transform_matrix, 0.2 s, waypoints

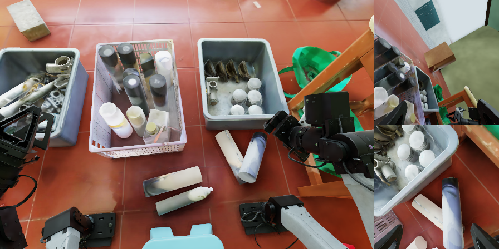R 219 -301 211, 44 -1 -90, -60 -74 -29, 88. L 223 262 373, 87 -48 9, -30 -37 88, 94. Camera 45 -1 717, 39 -6 -92, -6 -100 4
right matrix: 0.664 -0.602 0.443 0.219 -0.667 -0.745 -0.012 -0.301 0.338 -0.288 -0.896 0.211; gripper: 0.088
left matrix: 0.392 -0.298 0.870 0.223 0.793 -0.371 -0.484 0.262 0.467 0.880 0.091 0.373; gripper: 0.094

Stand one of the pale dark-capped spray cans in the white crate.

right matrix: 0.755 -0.580 0.305 0.182 -0.634 -0.764 0.117 -0.290 0.165 -0.282 -0.945 0.177
left matrix: 0.384 -0.298 0.874 0.223 0.795 -0.375 -0.477 0.261 0.470 0.878 0.093 0.375; gripper: 0.095
